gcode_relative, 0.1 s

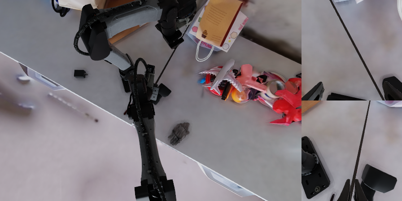R 100 195 134, 37 57 -74, 85 -52 3, 9. L 244 362 170, 20 5 -98, 28 -96 0, 90. Camera 47 3 812, 5 16 -99, 96 -28 0

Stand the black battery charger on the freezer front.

T1 G91 G1 X-0.2 Y-8.9 Z-0.2 A-4.3 B-3.5 C5.0 S16.1
T2 G91 G1 X0.0 Y0.0 Z0.0 A0.0 B0.0 C0.0 S91.4
